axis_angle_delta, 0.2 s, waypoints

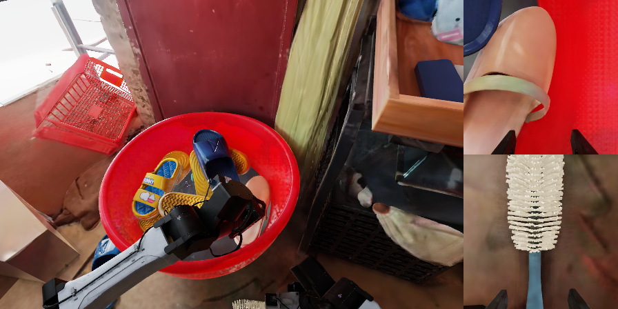R 107 -170 72, 4 39 -92, 100 -6 2, 53. L 286 -77 321, 56 -55 -62, 17 -66 73, 50. Camera -41 -33 874, 69 3 -72, 0 -100 -3

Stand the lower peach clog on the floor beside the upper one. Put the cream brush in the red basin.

right position: -0.2 0.8 -3.5; rotation: 0.73 0.42 -0.54 1.3; gripper: 5.2
left position: 2.0 -1.7 -1.9; rotation: 0.94 -0.34 -0.05 1.8; gripper: 5.0
